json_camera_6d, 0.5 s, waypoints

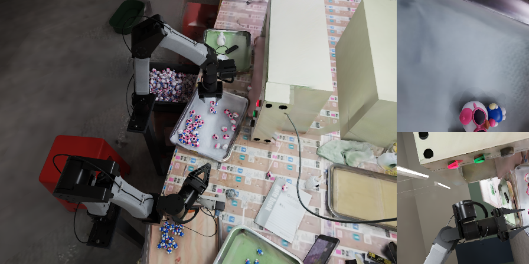R 26 119 847, 55 -71 44, -16 42 89, 44. L 54 -140 1169, 5 51 86, 100 -1 -5, 49. Camera 974, 0 -51 -86
{"right": {"position": [0.026, 0.119, 0.847], "rotation": [0.817, 0.564, -0.117, -0.162, 0.421, 0.892], "gripper": 0.044}, "left": {"position": [0.054, -0.140, 1.169], "rotation": [0.014, -0.858, 0.514, 0.999, -0.015, -0.052], "gripper": 0.049}}

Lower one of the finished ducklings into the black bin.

{"right": {"position": [0.025, 0.119, 0.847], "rotation": [0.818, 0.564, -0.116, -0.163, 0.420, 0.893], "gripper": 0.044}, "left": {"position": [0.070, -0.133, 1.188], "rotation": [0.014, -0.855, 0.519, 1.000, 0.013, -0.006], "gripper": 0.050}}
